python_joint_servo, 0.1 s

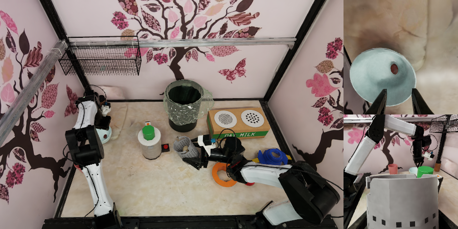R joints 32 85 29 54 -47 0, 247 0 222, 18 98 -2, 98 -18 -1, 76. L joints 15 131 118 -68 1 27, 468 430 96, 16 4 -99, -19 -98 -7, 36. Camera -132 62 905, 65 0 -76, -2 -100 -1
right.servo_j([0.561, 1.481, 0.505, 0.945, -0.819, -0.004])
right.gripper.move(0.076)
left.servo_j([0.265, 2.294, 2.060, -1.179, 0.017, 0.468])
left.gripper.move(0.036)

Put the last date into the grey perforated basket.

right.gripper.move(0.035)
left.servo_j([0.288, 2.316, 2.056, -1.182, 0.003, 0.494])
